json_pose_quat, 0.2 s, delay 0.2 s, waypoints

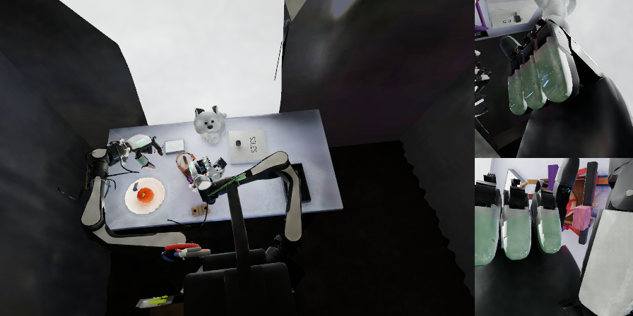R 374 48 189, 23 -61 -75, -66 -67 34, 34, tips 29 96 69, 35 40 76, 15 70 -3, 30 67 -19, 44 66 -31. L 426 322 216, -27 -50 -82, 88 -47 -1, 54, tips 5 -115 87, 5 -36 91, 16 -80 19, 36 -79 13, 54 -79 7. Camera -182 -5 1281, 48 -3 -88, -9 -100 -1
{"right": {"position": [0.374, 0.048, 0.189], "rotation": [0.270, 0.886, -0.304, 0.225], "gripper": 0.034, "thumb": [0.029, 0.096, 0.069], "index": [0.035, 0.040, 0.076], "middle": [0.015, 0.070, -0.003], "ring": [0.030, 0.067, -0.019], "little": [0.044, 0.066, -0.031]}, "left": {"position": [0.426, 0.322, 0.216], "rotation": [0.152, 0.817, 0.493, -0.258], "gripper": 0.054, "thumb": [0.005, -0.115, 0.087], "index": [0.005, -0.036, 0.091], "middle": [0.016, -0.080, 0.019], "ring": [0.036, -0.079, 0.013], "little": [0.054, -0.079, 0.007]}}

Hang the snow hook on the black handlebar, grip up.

{"right": {"position": [0.382, 0.037, 0.194], "rotation": [0.277, 0.875, -0.319, 0.236], "gripper": 0.040, "index": [0.035, 0.041, 0.076]}, "left": {"gripper": 0.060, "thumb": [0.005, -0.114, 0.087], "index": [0.005, -0.037, 0.091]}}
